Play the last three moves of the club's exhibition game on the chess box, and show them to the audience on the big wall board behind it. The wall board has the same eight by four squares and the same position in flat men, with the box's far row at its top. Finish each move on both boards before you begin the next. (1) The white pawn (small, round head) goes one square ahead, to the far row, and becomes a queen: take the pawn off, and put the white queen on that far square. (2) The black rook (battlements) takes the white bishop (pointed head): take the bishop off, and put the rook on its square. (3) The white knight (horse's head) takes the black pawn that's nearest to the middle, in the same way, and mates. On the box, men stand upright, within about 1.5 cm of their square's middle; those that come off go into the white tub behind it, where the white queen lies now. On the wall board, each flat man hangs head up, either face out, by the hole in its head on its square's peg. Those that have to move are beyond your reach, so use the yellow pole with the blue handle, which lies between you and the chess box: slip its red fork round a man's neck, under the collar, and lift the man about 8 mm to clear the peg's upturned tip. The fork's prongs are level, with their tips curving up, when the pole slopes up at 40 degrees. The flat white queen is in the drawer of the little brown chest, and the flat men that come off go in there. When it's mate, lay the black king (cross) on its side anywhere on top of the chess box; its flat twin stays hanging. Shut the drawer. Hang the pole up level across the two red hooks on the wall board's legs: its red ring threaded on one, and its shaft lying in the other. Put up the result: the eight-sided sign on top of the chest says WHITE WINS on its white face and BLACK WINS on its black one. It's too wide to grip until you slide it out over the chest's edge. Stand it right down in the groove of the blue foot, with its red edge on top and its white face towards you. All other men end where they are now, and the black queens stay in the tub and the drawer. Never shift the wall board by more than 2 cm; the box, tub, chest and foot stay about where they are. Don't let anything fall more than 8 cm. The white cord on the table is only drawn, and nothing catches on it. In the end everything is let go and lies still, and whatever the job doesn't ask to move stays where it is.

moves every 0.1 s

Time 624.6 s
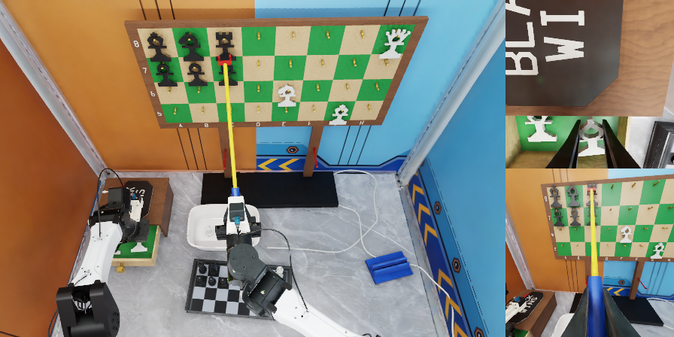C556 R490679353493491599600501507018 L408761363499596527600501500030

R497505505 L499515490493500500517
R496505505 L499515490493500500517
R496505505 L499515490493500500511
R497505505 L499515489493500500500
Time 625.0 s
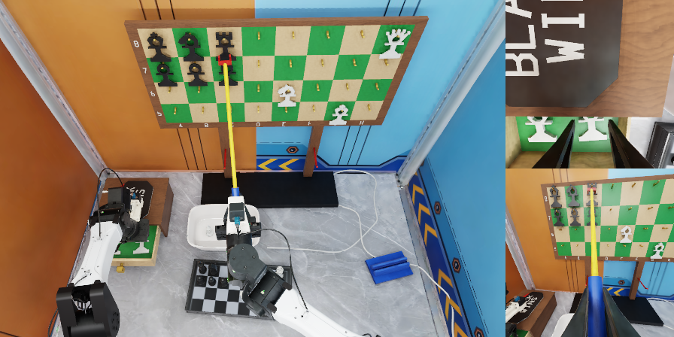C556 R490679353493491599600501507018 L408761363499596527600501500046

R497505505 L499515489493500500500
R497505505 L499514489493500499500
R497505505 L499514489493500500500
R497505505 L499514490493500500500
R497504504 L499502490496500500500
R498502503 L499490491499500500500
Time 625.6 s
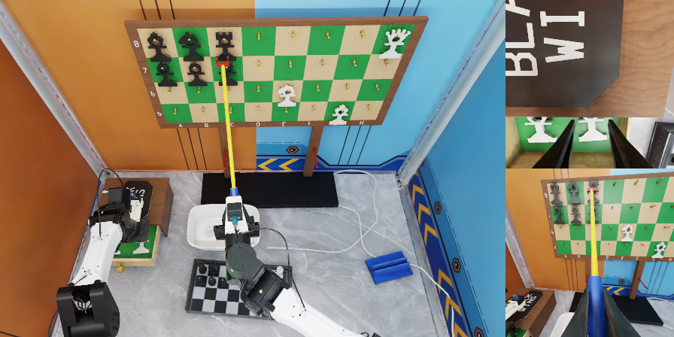C556 R489681354493492599600499507018 L408761363499596527600501500046

L500477490503500501500
R501497501 L500463489506500501500
R501497501 L505457479509502501500
R501498501 L510458471509504500500
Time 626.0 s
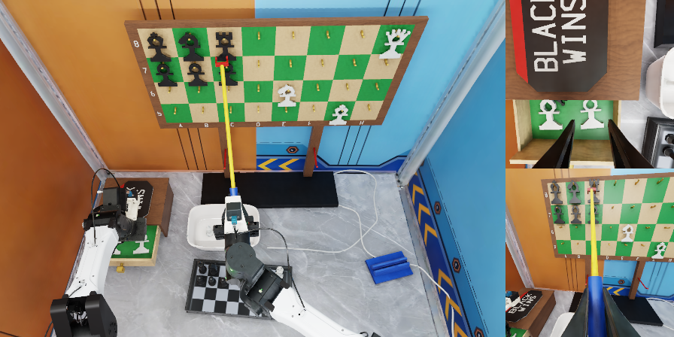C556 R489681354493492599600499507018 L408752360499594535600502500046

L512470468507504500500
L514476468506505499506
L514481466507506499506
L515482465506506499500
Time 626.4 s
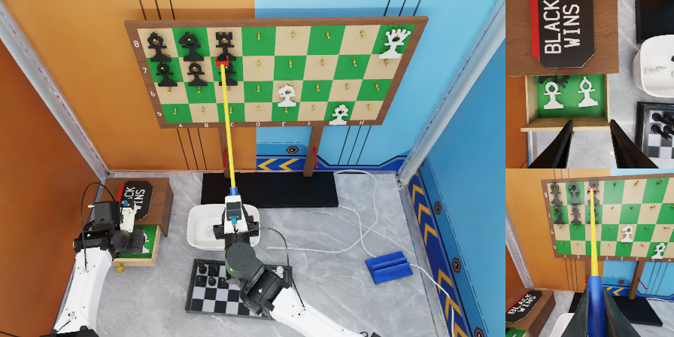C556 R489680354493492599600499507018 L411744350501591542600501496051

L517479464507507499505
L518476466509507499505
L518480465508507498500
L518482463506507498505
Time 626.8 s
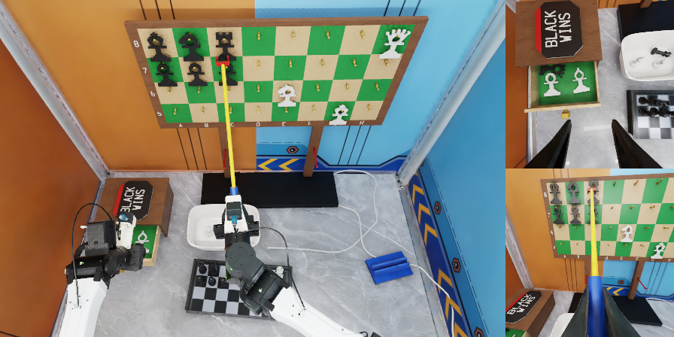C556 R489680355493492599600499507018 L415736338504586551600501491057

L518483463505507498500
L518486460504507498500
L518488459503507498500
L516490463502506499500
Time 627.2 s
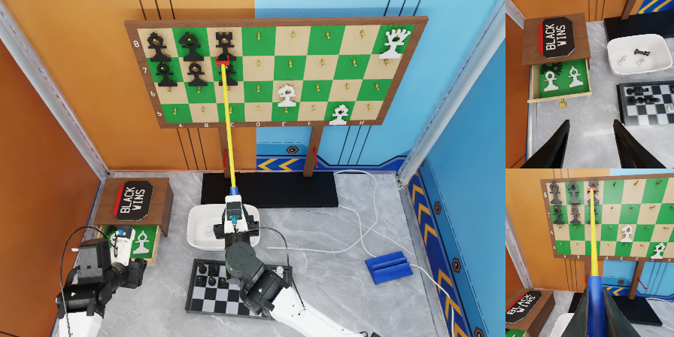C556 R489680355493492599600499507018 L419729328508580559599501486060

L515493468501506499500
L512497473499505499500
L509503480497504499500
L508504483497503499505
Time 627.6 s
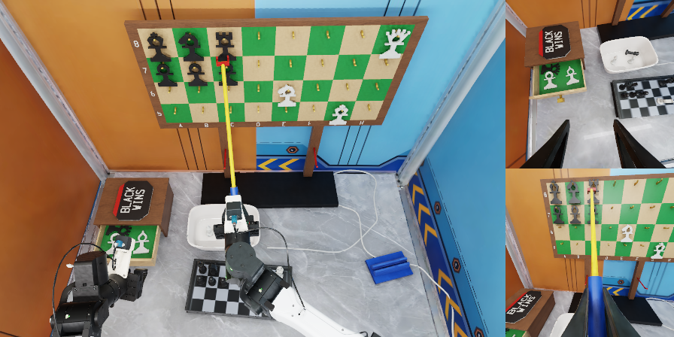C556 R489680355493492599600499507018 L422725322510578562598501483061

L508505484497503499505
L507503483497503499500
L507501484498503499500
L506502485498503499500
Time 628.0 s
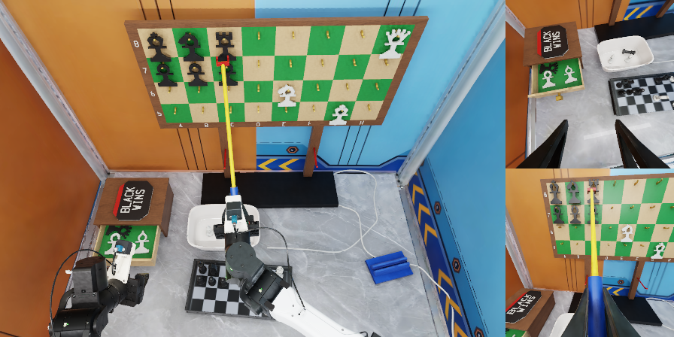C556 R489680355493492599600499507018 L423723319512577563598501481065

L506504487498503499500
L504505492498502499500
L502506497
L502506498
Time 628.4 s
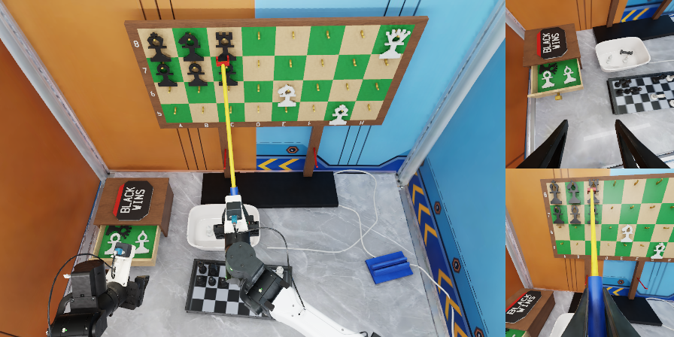C556 R489680355493492599600499507018 L424723318513576564598500480065

L502506498
L502506498
L501505498
L501505498
L502505498
L502505498
L502505498
L501505498
L501505498
L501505498
L502505497
L502505497
R500500503 L502505497
R500499506501501501490 L501505497
R500499509 L501505497
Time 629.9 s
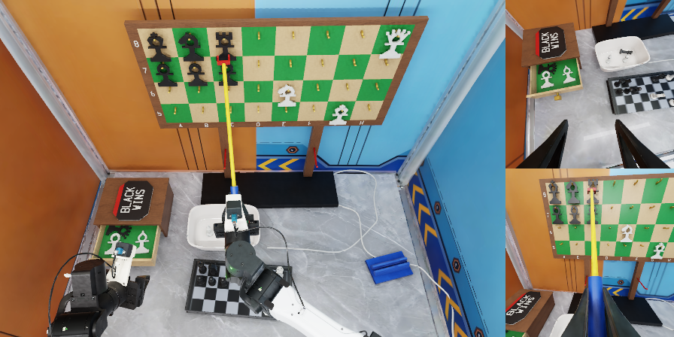C556 R489680356494492599600499506018 L424723318513576563598500480065

R500499510501502501490 L501505498
R499499509 L501505497
R498498508 L501505497
R498497505 L501505497
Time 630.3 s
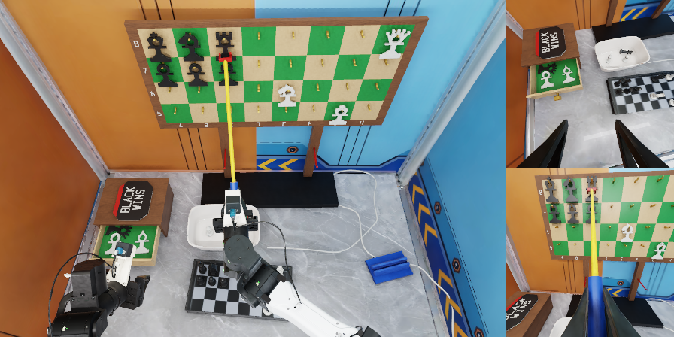C556 R489681359496492600600499504018 L424723318513576563598500479065

R498498506 L501505497
R497498506501501501490 L501505497
R498499506 L501504497
R498500503 L502505497
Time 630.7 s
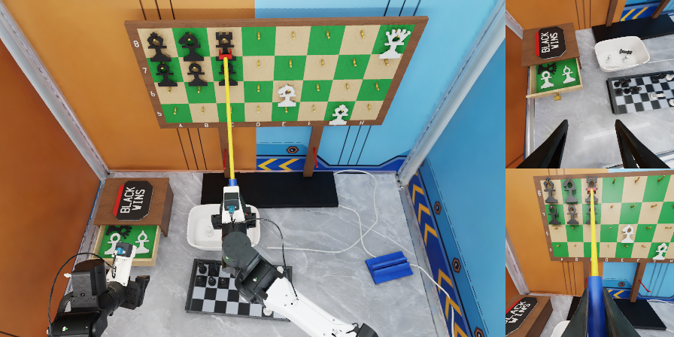C556 R488681361496491600600500504018 L424723318513576563598500479065

L501505497
L501505497
L501504497
R500498500 L501504497
R500498500 L501505497
L501504497
L502505497
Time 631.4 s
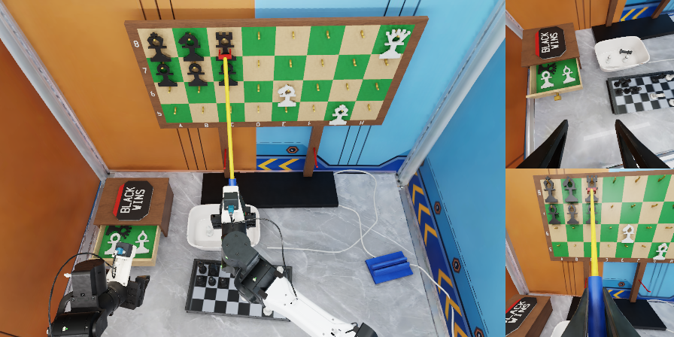C556 R488681361496491600600499504018 L424723318513576563598500479065

L501505497
L501504497
L500504497
L501504497
L501505497
R499498505 L501504497
R498498509501501501490 L501505497
R498499509 L501504497
R498498506501501501490 L501505497
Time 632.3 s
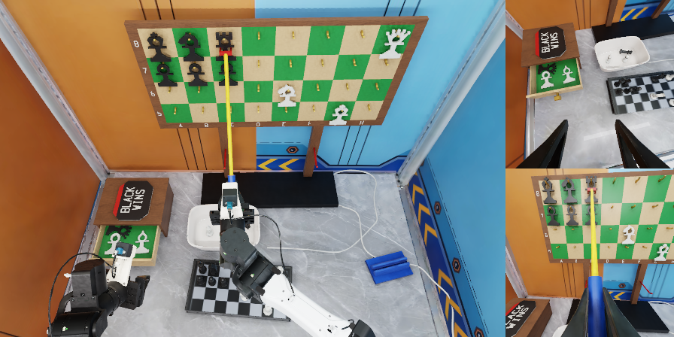C556 R487680363497490600600500503018 L424723318513576563598500479065

R498494502502500502490 L501504497
R498491500502500502490 L501505497
R498490499502499503490 L501505497
R498491499502499502490 L500505497
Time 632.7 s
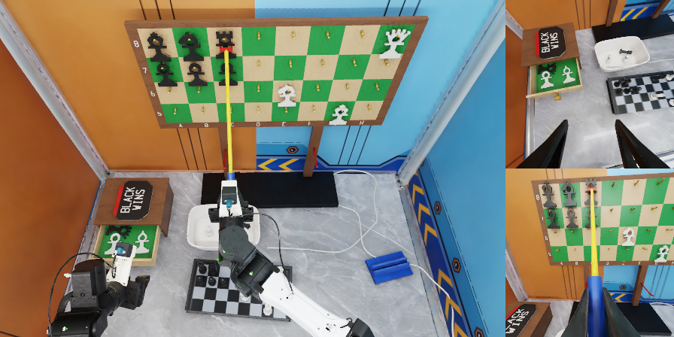C556 R487678364498489599600502502018 L424723318513576563598500479065

R497493499 L501504497
R497496500 L501504497
R497498499 L501504497
R498499499 L501505497
